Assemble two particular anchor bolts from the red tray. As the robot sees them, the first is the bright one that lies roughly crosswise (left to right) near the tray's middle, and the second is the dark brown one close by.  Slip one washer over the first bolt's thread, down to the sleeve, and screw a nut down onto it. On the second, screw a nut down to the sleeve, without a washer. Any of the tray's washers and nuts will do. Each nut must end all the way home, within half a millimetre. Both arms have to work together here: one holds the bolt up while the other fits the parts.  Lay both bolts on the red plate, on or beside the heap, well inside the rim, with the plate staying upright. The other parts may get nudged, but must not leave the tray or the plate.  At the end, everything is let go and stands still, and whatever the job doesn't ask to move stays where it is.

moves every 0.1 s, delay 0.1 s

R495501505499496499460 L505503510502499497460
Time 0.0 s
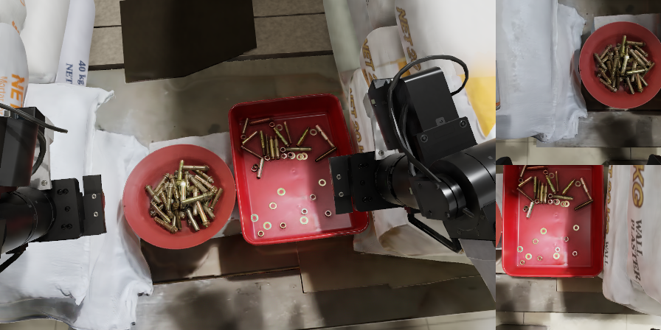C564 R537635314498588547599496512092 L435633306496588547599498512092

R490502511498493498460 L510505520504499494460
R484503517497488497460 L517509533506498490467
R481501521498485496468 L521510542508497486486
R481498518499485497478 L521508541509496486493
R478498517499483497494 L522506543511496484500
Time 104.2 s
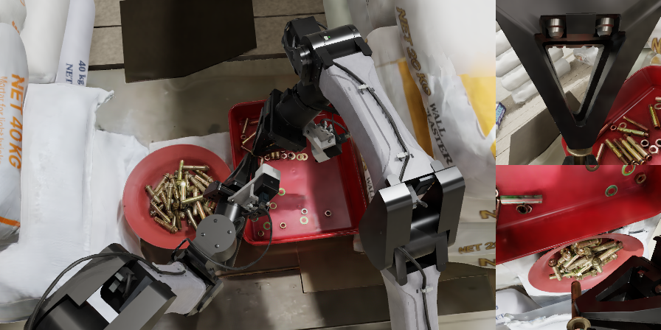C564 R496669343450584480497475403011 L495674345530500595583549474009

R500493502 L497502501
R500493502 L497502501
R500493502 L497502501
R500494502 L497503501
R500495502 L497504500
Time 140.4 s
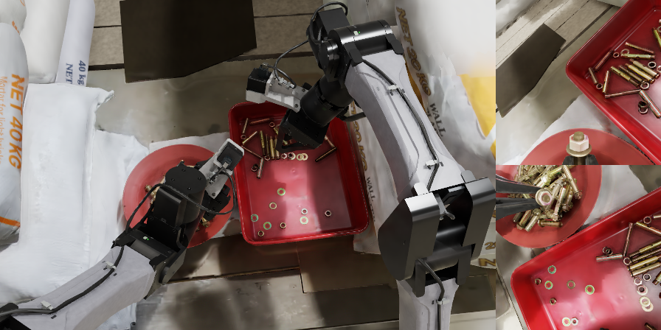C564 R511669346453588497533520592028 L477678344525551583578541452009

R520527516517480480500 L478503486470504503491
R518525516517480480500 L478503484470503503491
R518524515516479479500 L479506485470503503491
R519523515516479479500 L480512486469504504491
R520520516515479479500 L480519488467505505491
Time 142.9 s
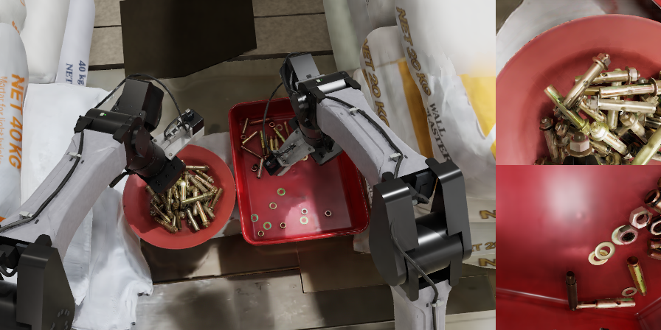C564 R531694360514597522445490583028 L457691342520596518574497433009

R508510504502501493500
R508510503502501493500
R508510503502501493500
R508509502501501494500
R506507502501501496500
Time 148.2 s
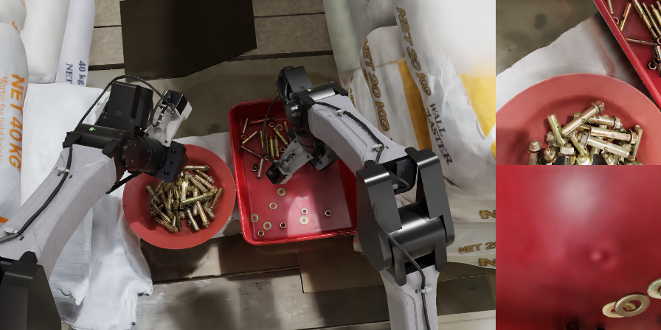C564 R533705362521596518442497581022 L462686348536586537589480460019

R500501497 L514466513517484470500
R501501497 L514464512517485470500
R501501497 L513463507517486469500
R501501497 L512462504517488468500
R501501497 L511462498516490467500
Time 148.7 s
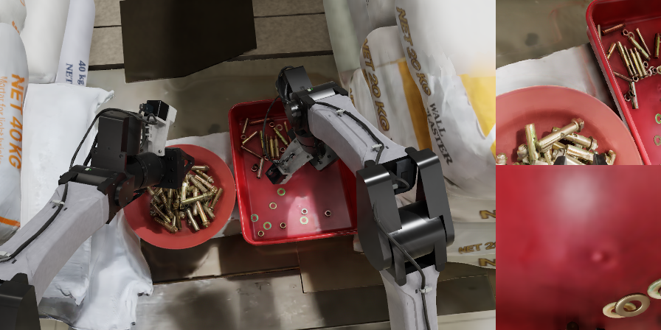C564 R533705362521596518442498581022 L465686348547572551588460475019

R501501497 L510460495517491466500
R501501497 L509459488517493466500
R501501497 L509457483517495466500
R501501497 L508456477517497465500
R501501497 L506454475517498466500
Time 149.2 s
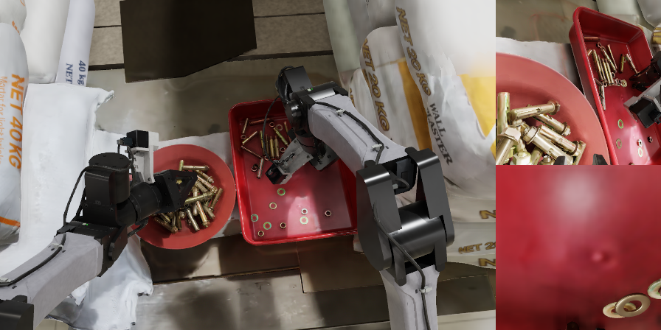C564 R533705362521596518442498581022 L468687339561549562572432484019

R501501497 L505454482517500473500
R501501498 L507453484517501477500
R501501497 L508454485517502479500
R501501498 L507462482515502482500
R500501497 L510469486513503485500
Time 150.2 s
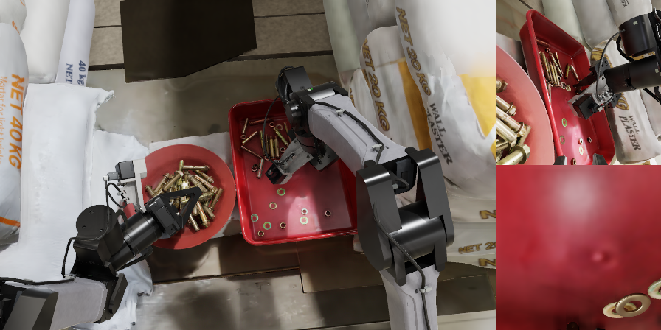C564 R533705362521596518442498581022 L472681330571518568543412478019

R501501498 L511486499508501497500
R501501498 L508484500508500497500
R501501498 L504484501508500497500
R501501498 L503481502509499497500
R501501498 L503480502509499497500
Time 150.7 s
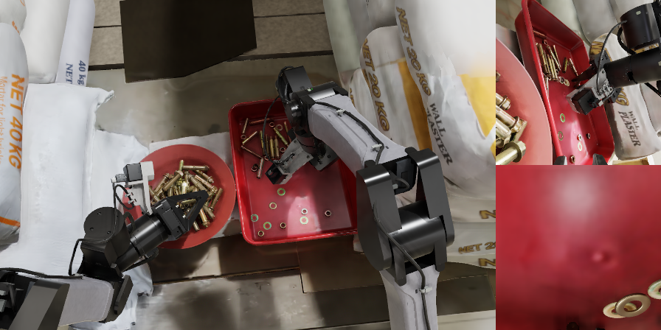C564 R533705362521596518442498581022 L474683330573518566542412478019

R501501498 L503480502509499497500
R500501498 L503480502509499497500
R500501498 L502482501508499497500
R501501498 L501485501507500498500
R501501498 L500489500505500499500
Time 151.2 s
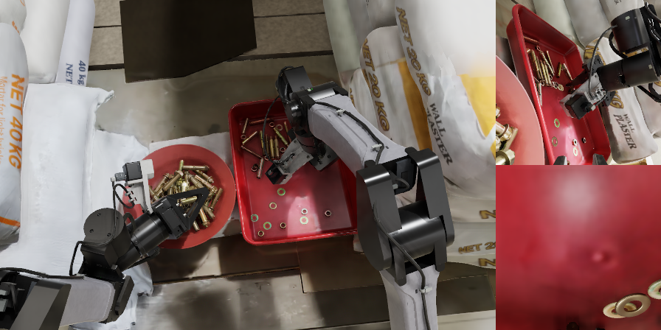C564 R533705362521596518442498581022 L475680330573514567540412474019

R501501498 L500493499
R501501498 L500496499
R501501498 L500498499
R501501498
R501501498
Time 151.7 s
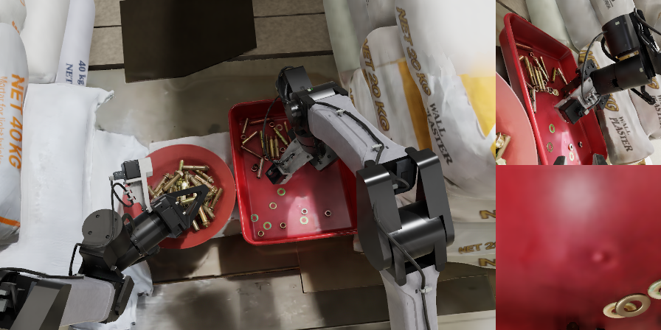C564 R533705362521596518442498581022 L475678331573511568540413471019

R501501498
R500501498
R500501498
R501501498
R501501498
R501501498
R501501498 L500502499
R501501498 L500502499
R502501498499500499478 L500502499499500500520
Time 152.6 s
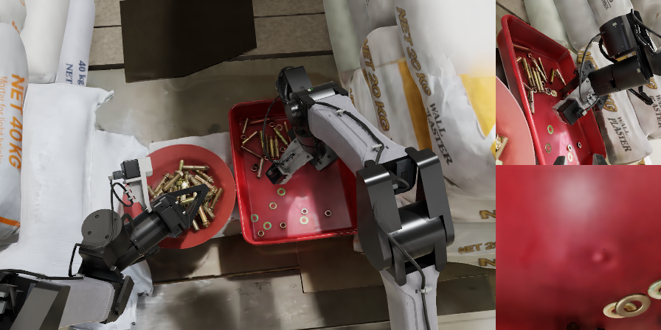C564 R533705362521596518442498581022 L475677331573510568540413471019

R504501499499500499478 L499502499499500500520
R504501500500500500492 L499502499499500500511
R503501501500500500492
R503495501501500500492
R504490502503500500492
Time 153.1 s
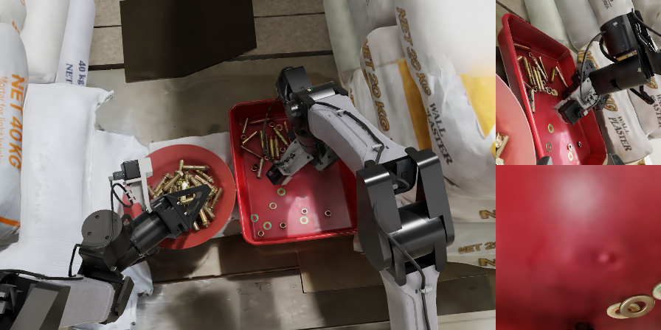C564 R533705361521596517441498581009 L475678330573511568540413471039

R504480502505500501492
R504471502507500501492
R499463501506501501492
R494456504505502502492
R487449507507507504492
R482444511510511506492
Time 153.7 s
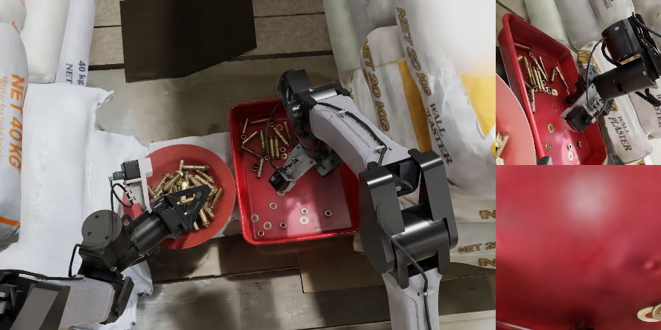C564 R535703357523597511441505581009 L475678330573511567540413471039

R477451511512517508492
R473460507512521510492
R472467507513525512492
R472471509514528514492
R472472511514529514492
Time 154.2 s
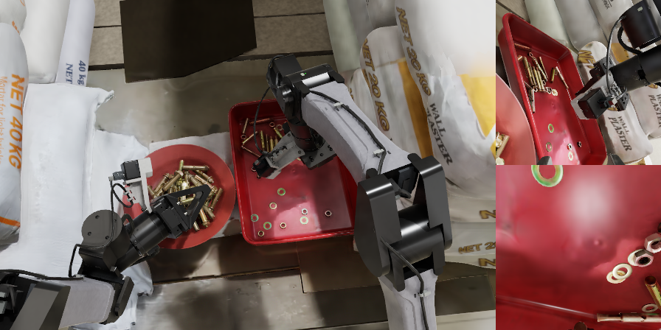C564 R528695354518598509457500590009 L475678330573511567540413471039

R470471514515530515492
R469470515515530515492
R468471513514530515492
R468471513513530515492
R468471513513530516492
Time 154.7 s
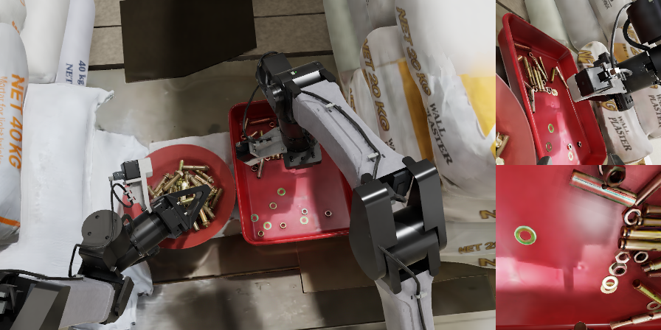C564 R521692352510599508488493599009 L475678330573511567540413471039

R468470513512530516492
R467470512511531516492
R466468513511531516492
R466468512511531516492
R467469511509531515492
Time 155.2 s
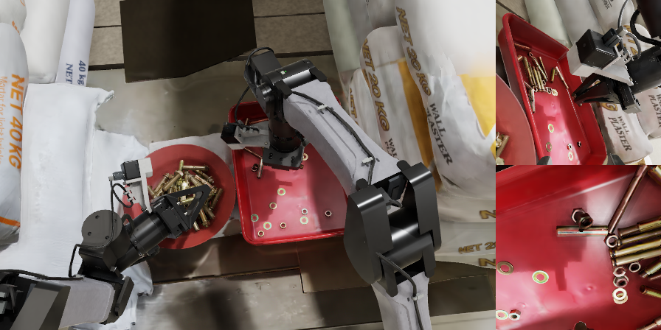C564 R513690349502600507522493597009 L475678330573511567540413471039

R467468511509531515492
R466466512508531516492
R466468510507531516492
R467469509506530516492
R467469509506530515492
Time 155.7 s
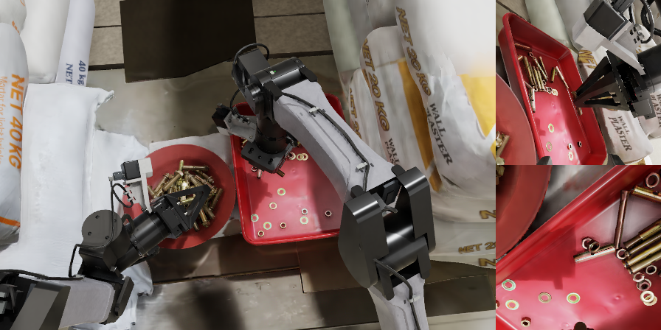C564 R505687345494600505554499584009 L475678330573511567540413471039

R466467509505530515492
R466465509505531515492
R466466509504531515492
R467468507503530515492
R466468507502529515492
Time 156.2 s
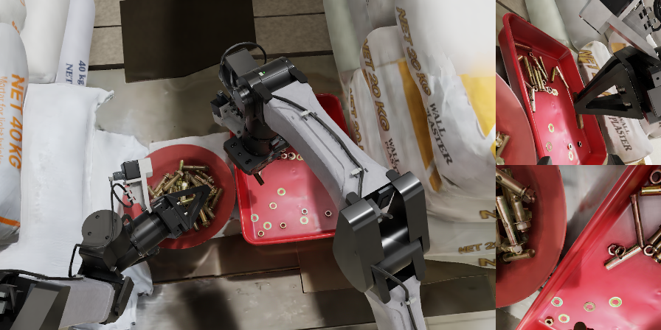C564 R497684341487599502578509562009 L475678330573511567540413471039

R466467508503528514492
R471469511505521512492
R473472512506517511492
R475476513506513510492
R475477514507512509492
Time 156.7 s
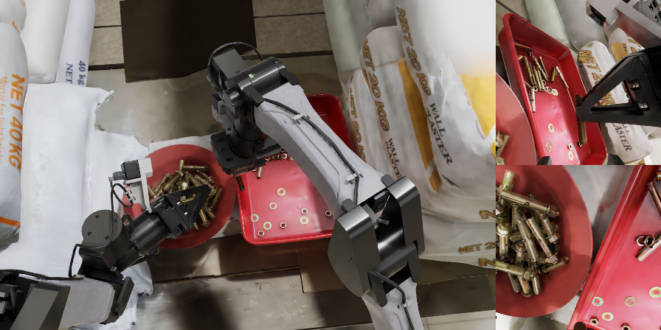C564 R490681337481598500590517540009 L475678330573511567540413471039

R475478515507510509492
R475482515507507508492
R476486515507506507492
R477487515508505506492
R478487515508504506492
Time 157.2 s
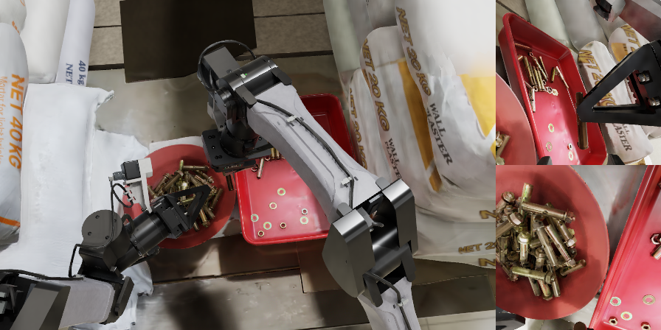C564 R486679336479598500592520533009 L475678330573511567540413471039

R481485516508504507492
R484484517509503507492
R486484517509503506492
R486485517509503506492
R486485517509503506492
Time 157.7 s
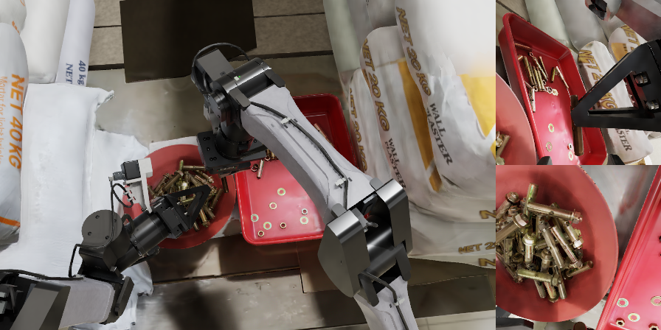C564 R484680336479598499593520532009 L475678330573511567540413471039

R486485517509503506492
R487486516509502506492
R490490514507501505492
R492493511506501504492
R494494509505500503492
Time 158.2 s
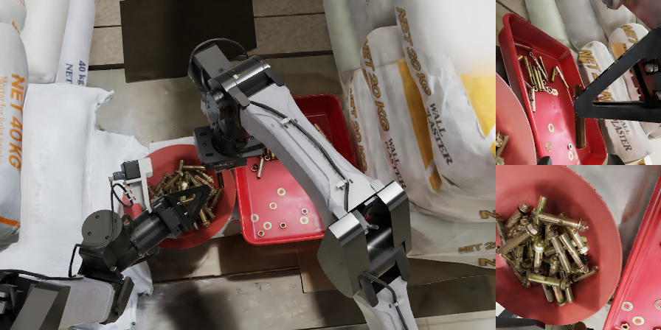C564 R482678337477597502593521530009 L475678330573511567540413471039

R497496506503500502492
R498497503
R499497502
hold
hold
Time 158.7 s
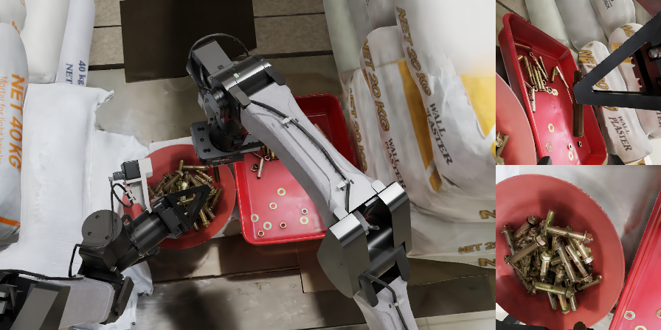C564 R480676340474596507592523531009 L475678330573511567540413471039

R501501499
R501502499
R501502499
R501502499
R501501499
R501501499
R501501499
R501501499
R501501499
R501502499
R501502499 L505500506
R501502499 L509500511
R501501499 L511500515
R501502499 L513500517
L511505516
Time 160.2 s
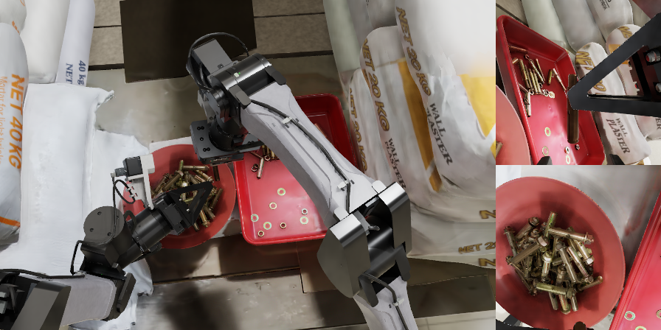C564 R480676340474596507592523531009 L477676332574510567539413470039

L510509513
L509510512
L510509512
L508508511
L507508510
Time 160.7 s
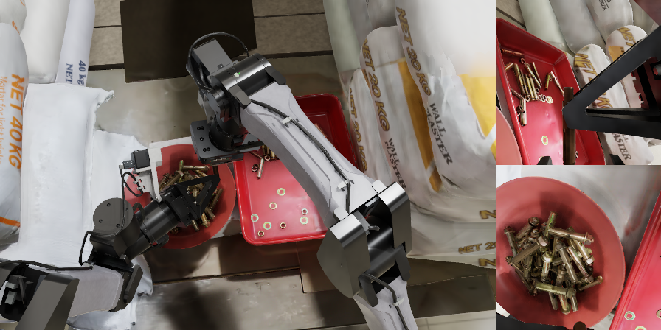C564 R480676340474596507592523531009 L479676335574510567539413470039

L507507510
L506507509
L506507508
L504508507
L504508507
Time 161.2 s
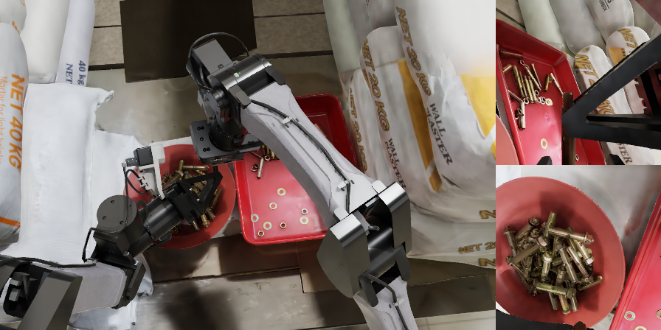C564 R480676340474596507592523531009 L480676336573510567539413470039

L504507507
L504507507
L503505505
L502503502
hold
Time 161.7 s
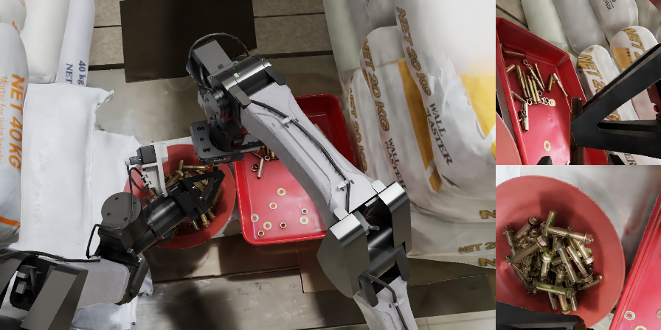C564 R480676340474596507592523531009 L481678337573511567540413471039

hold
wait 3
L501502500
L502504499
L502503499
hold
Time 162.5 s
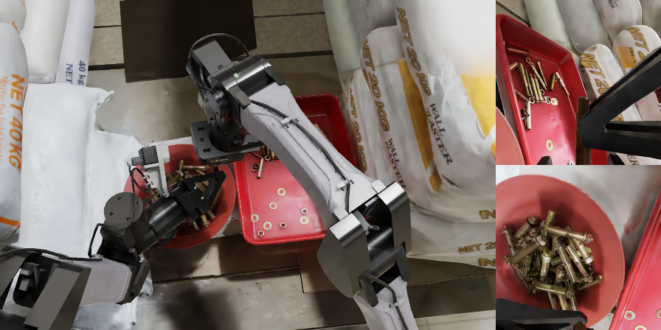C564 R480676340474596506592523531009 L481680337573512567540413472039

L500496499
L500496500
L500496499
L500496499
L500496499
L500496499
L500497499
hold
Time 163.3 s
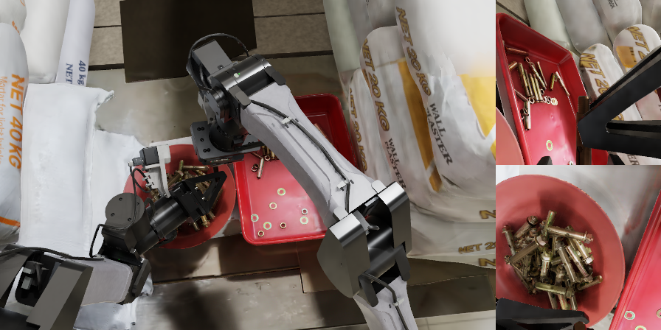C564 R480676340474596506592523531009 L482679338573511567540413472039

hold
hold
hold
L500500499500500500461
L500500499500500500461
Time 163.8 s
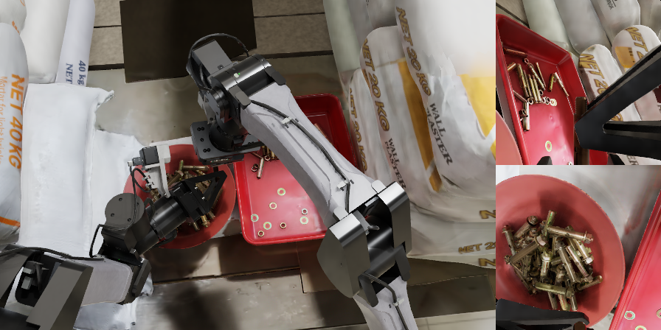C564 R480676340474596506592523531009 L482679338573511567540413471028

L499500499500500500483
L499500499500500500491
L499500499500500500491
L499501499500500500491
hold
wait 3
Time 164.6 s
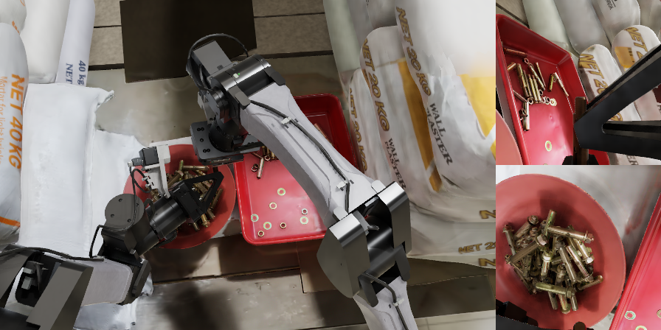C564 R480676340474596506592523531009 L482679337573511568540413471009

hold
R500499500501500500518
R500499500501500500518
R500499500501500500515
R500497502
R500496502
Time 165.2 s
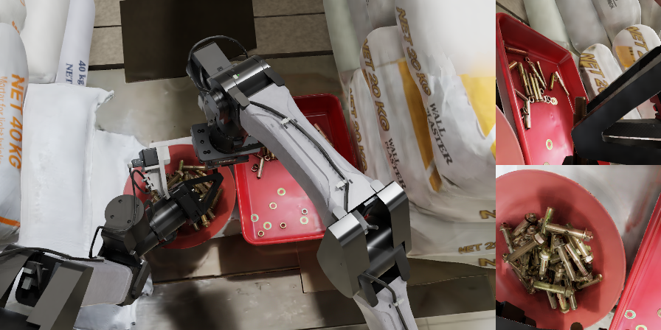C564 R480677339475597505592523531026 L482679337573511568540413472009

R500496502
R500495502 L500499501
R500494502 L500499502
R502486501 L500499502
R505478501 L500499502
R509474501503498501500 L500499502
R511473501504496501500
R520481499505491499500 L502499502503501503491
R525481499507488498500 L503499503506502505491
R531486499509482496500 L505499505511504510491
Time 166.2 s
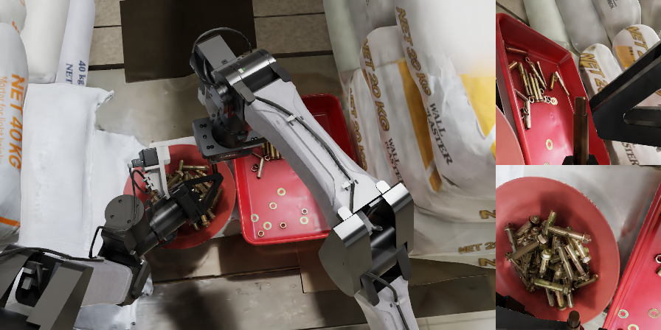C564 R482674341474596507591522536026 L482679337573511568540413471009

R532489501511478495500 L507499506515506513491
R534494502512475494500 L509502505518507516491
R533498505513474494500 L510507504518508518491
R533499505514473494500 L511512503518509519491
R533498506514473494500 L511513503518510520491
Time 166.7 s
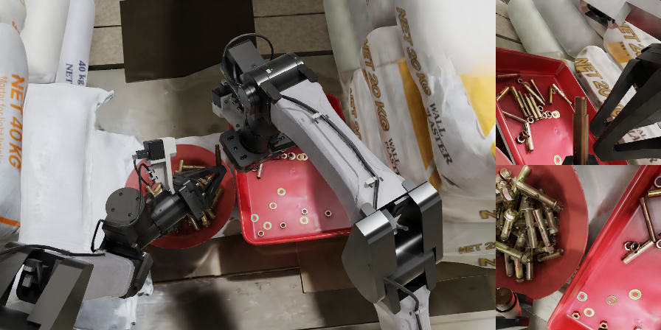C564 R495678339478598504579516559026 L483676340575508566550428452009

R533497505514472494500 L511512502519510520491
R533497505514472494500 L511512502519510520491
R533499502513472493500 L511513501519510519491
R533500501512472493500 L511514501519510519491
R533501499512471493500 L511514501519510519491
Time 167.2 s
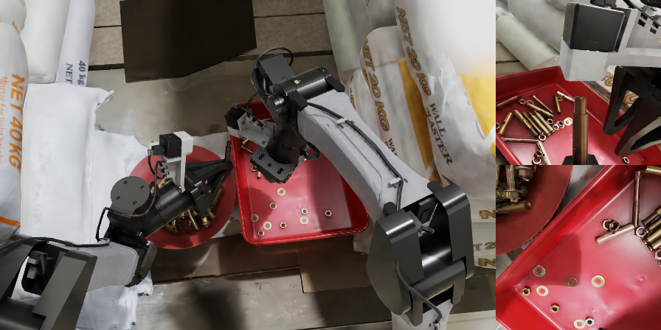C564 R507683338483598505559507580026 L486676342579508561557453433009

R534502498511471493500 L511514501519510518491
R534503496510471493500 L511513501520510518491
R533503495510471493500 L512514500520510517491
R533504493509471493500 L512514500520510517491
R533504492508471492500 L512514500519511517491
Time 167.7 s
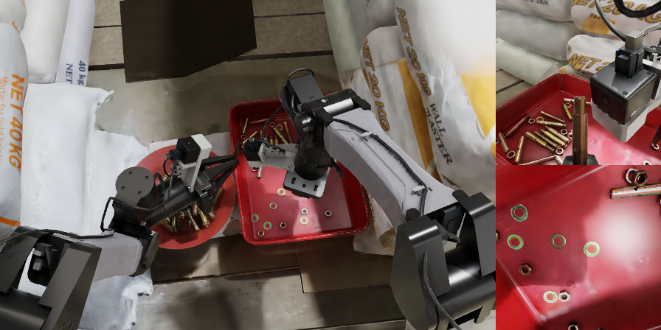C564 R521690334488599505526499596026 L489676344583508556556489418009

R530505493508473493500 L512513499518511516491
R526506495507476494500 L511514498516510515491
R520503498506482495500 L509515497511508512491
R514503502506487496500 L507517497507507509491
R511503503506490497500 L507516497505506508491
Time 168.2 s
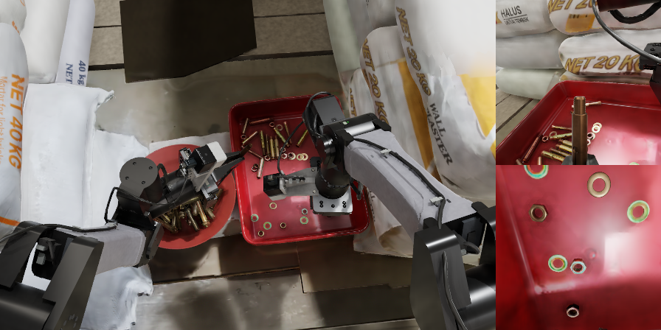C564 R530696330493600504498496600026 L492675345586509551549518415009

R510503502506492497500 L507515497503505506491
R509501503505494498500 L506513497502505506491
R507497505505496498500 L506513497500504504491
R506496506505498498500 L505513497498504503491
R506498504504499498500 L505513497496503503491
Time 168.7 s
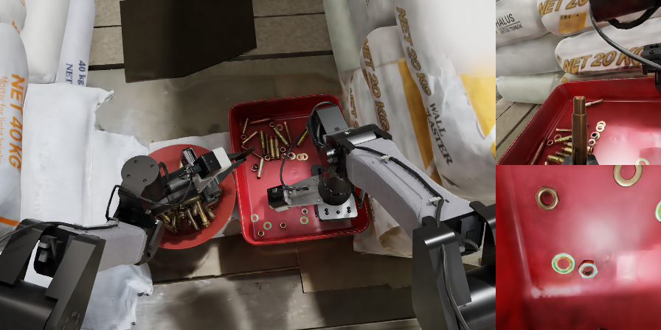C564 R532700329493600505489494599026 L492676345587509549545528415009

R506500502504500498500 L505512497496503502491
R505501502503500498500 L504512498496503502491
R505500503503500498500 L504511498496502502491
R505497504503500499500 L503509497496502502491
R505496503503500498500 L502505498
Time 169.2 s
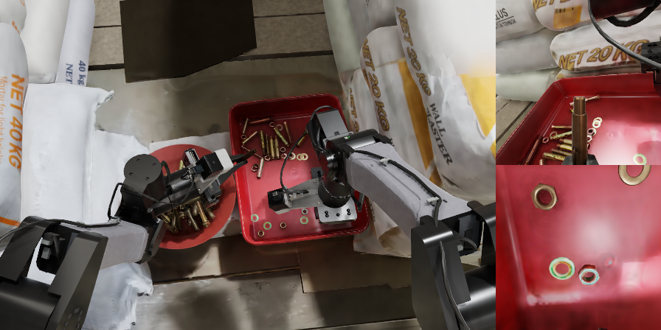C564 R532702329493600506488493599026 L493678345587512547543527414009

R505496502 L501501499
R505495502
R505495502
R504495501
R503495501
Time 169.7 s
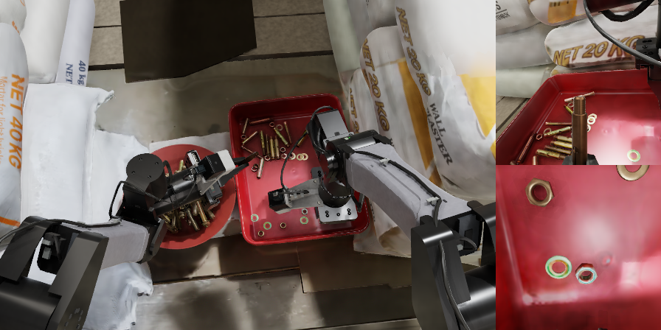C564 R533702330495600507488492599026 L493680344588513546542525413009

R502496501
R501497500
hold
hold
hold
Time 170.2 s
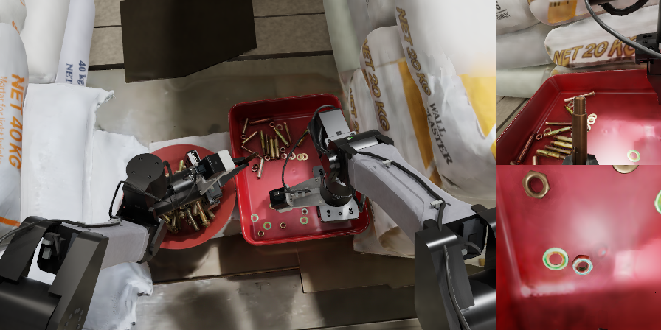C564 R534701330495599509488490599026 L493680344588513546542525413009

hold
R492499500499508501500
R485498501499516502500
R485498502499516502500
R488498502499530502500
R492498503499544503500
R494499503498557504500
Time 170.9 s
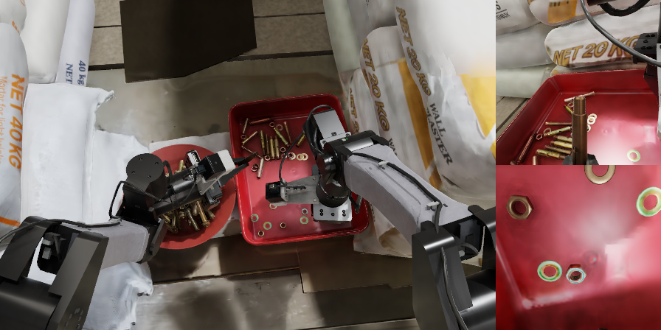C564 R532701330496599510507490599026 L493680344588513546542525413009

R495499503498563504500
R495499503498566505500
R495499503498567505500
R495500502497568505500
R495500502497569505500
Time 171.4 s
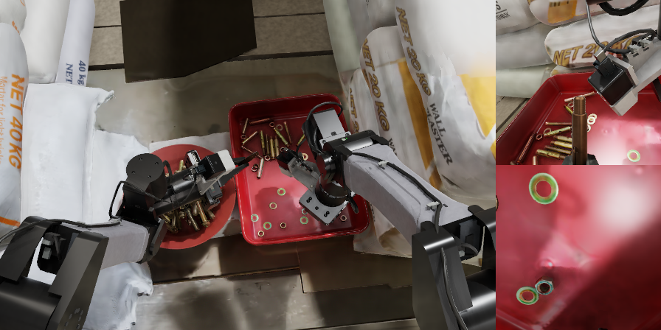C564 R532701328499599512571493570026 L493680344588513546542525413009

R489500503497556504500
R484500503497541503500
R481501503497528503500
R482504501496520502500
R486507499495516501500
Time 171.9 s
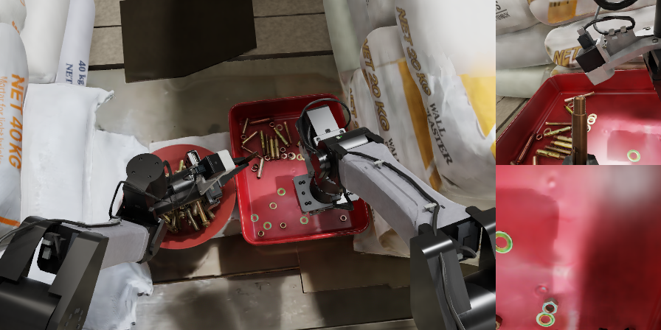C564 R529699328500599513597497524026 L493680344588513546542525413009

R487509499494515501500
R487509499494516501500
R486509500495518501500
R487508499495516501500
R489508498495512501500
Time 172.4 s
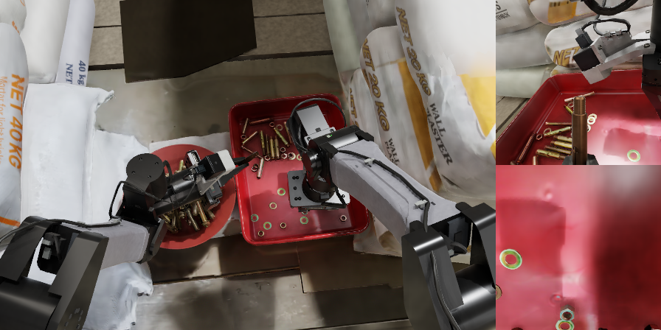C564 R525699329500599513600499507026 L493680344588513546542525413009

R492508499495508500500
R494508498495505500500
R494508498495503500500
R494508498495502500500
R494508498495502500500
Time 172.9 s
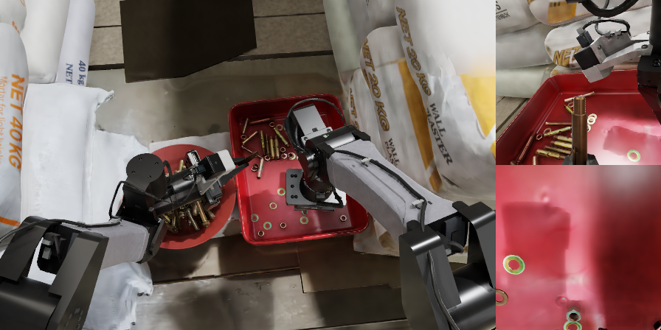C564 R524699329501599512600499499026 L493680344588513546542525413009

R495507498496502500500
R497504497
R498501498
R498499500
hold
